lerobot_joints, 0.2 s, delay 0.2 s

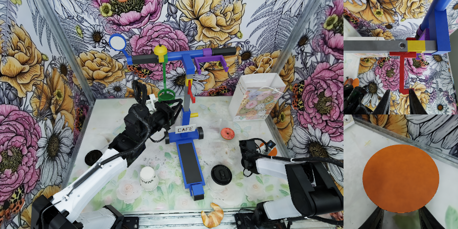R joints 5 85 26 -2 45 51, 283 -397 31, 42 -67 -61, -85 -53 0, 49. L joints -35 71 63 9 12 -90, 328 30 392, 67 -74 1, 0 1 100, 27. Camera -109 72 860, 64 -2 -77, -3 -100 0
{"right_j1.pos": 5.4, "right_j2.pos": 84.7, "right_j3.pos": 25.9, "right_j4.pos": -1.5, "right_j5.pos": 45.4, "right_j6.pos": 50.8, "right_grip.pos": 52, "left_j1.pos": -35.0, "left_j2.pos": 71.1, "left_j3.pos": 63.3, "left_j4.pos": 8.5, "left_j5.pos": 12.2, "left_j6.pos": -90.2, "left_grip.pos": 29}

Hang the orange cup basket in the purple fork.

{"right_j1.pos": 5.4, "right_j2.pos": 84.8, "right_j3.pos": 25.9, "right_j4.pos": -1.1, "right_j5.pos": 45.0, "right_j6.pos": 50.7, "right_grip.pos": 53, "left_j1.pos": -35.0, "left_j2.pos": 71.1, "left_j3.pos": 63.3, "left_j4.pos": 8.5, "left_j5.pos": 12.2, "left_j6.pos": -90.2, "left_grip.pos": 29}
